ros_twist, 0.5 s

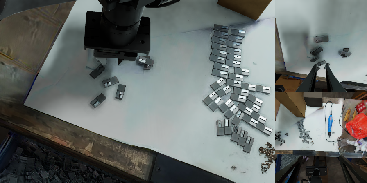R 274 -354 312, 46 -1 -89, -1 -100 1, 93. L 335 42 40, -5 -1 -100, 27 -96 -1, 23. Camera 1 -1 699, 41 -2 -91, 29 -95 15

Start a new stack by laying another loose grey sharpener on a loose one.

right_twist: {linear: {x: 0.000, y: 0.000, z: 0.000}, angular: {x: 0.00, y: 0.00, z: 0.00}}
right_gripper: {position: 0.093}
left_twist: {linear: {x: -0.034, y: -0.009, z: -0.016}, angular: {x: 0.04, y: 0.02, z: 0.40}}
left_gripper: {position: 0.024}
